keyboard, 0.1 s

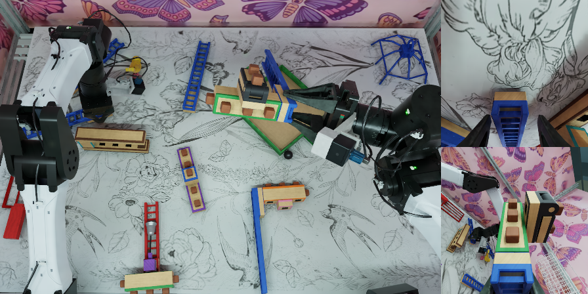R 101 511 292, -97 -5 25, 18 -83 53, 31. L -305 837 466, -17 98 -8, 30 -2 -95, 53. Camera 866, 0 92 40, 100 0 0

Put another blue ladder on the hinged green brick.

R> x31 L> a1 f3 s1
